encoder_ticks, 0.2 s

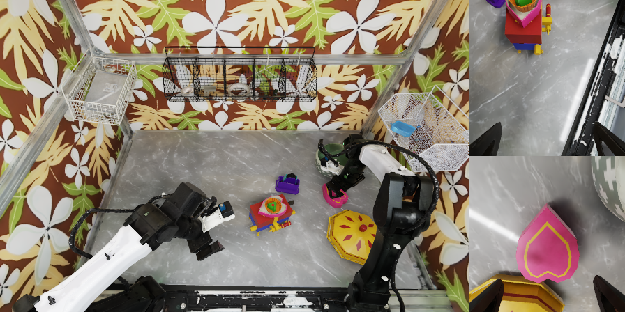R joints -7 115 90 -65 0 -43, 374 -342 66, -2 0 -100, 58 -81 -1, 89. L joints -39 57 56 -60 16 24, 154 118 195, 19 -52 -84, -93 -37 2, 92. Camera -117 59 888, 63 0 -78, 0 -100 0
1968,3356,3070,1306,2048,1564,89,1602,2696,2690,1371,2235,2318,92

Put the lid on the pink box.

1967,3365,3059,1333,2048,1565,90,1602,2696,2690,1371,2235,2318,92
